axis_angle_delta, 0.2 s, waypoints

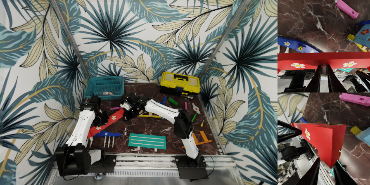R 246 149 141, -15 55 -82, 60 -61 -52, 33. L 216 288 143, 11 -17 -98, 51 -83 20, 17. Camera -114 68 893, 63 -1 -78, 0 -100 2

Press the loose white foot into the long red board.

right position: 0.3 -0.1 0.5; rotation: 0.22 -0.64 -0.74 1.0; gripper: 3.4
left position: 0.0 0.0 0.0; rotation: 0.02 0.72 -0.69 0.2; gripper: 0.0
